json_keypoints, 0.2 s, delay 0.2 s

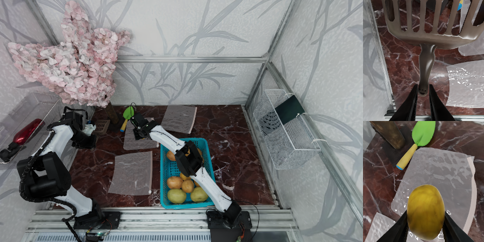R 448 163 72, 45 39 -81, 45 -87 -17, 52. L 330 399 121, 19 1 -98, -2 -100 -2, 20. Camera -121 -78 894, 63 -1 -78, 0 -100 1
{"right": {"points": [394.0, 116.2, 168.4, 431.1, 194.4, 77.8, 463.9, 131.2, 65.4]}, "left": {"points": [306.8, 397.9, 238.3, 329.7, 379.6, 120.3, 330.6, 419.2, 120.9]}}

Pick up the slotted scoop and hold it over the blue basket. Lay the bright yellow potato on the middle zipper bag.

{"right": {"points": [401.5, 119.9, 164.2, 443.3, 199.8, 78.2, 474.6, 142.2, 65.8]}, "left": {"points": [305.7, 396.9, 241.6, 330.2, 381.2, 123.9, 330.8, 415.2, 124.4]}}
